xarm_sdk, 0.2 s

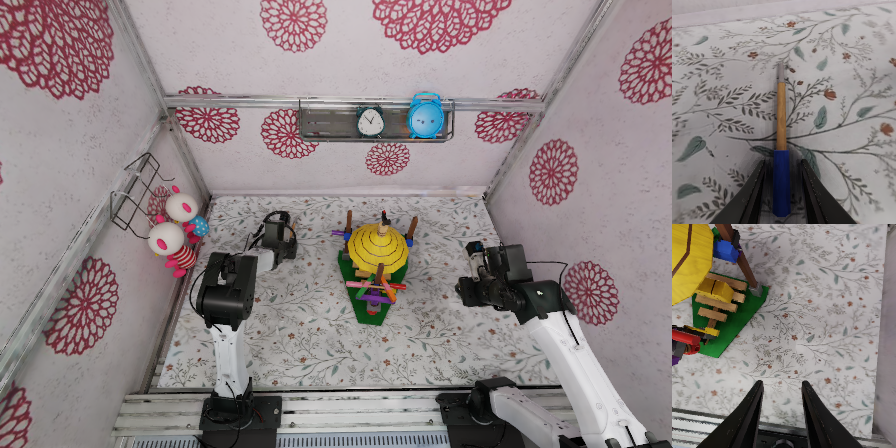R 246 -272 205, 50 6 -86, 14 -99 1, 40. L 516 232 14, 67 -12 -73, -19 -98 -1, 37. Camera -93 83 909, 62 -3 -79, -2 -100 2
right.set_servo_cartesian([246.2, -271.8, 204.8, 179.5, -30.2, 8.0])
right.set_gripper_position(367)
left.set_servo_cartesian([516.2, 231.7, 13.6, -179.2, -42.9, -11.5])
left.set_gripper_position(342)

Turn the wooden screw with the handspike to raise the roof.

right.set_servo_cartesian([246.3, -271.5, 205.0, 179.5, -30.2, 8.1])
right.set_gripper_position(376)
left.set_servo_cartesian([517.2, 229.9, 15.5, -179.1, -43.3, -12.2])
left.set_gripper_position(339)
